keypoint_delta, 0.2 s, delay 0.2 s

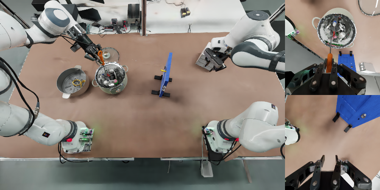R 438 655 436, 0 100 0, -51 0 86, 40. L -276 631 477, 54 72 -43, 46 18 87, 20. Camera 935, -1 94 35, 100 1 0

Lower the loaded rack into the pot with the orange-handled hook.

R500500500502500496498500504 L510511501497490478515496512
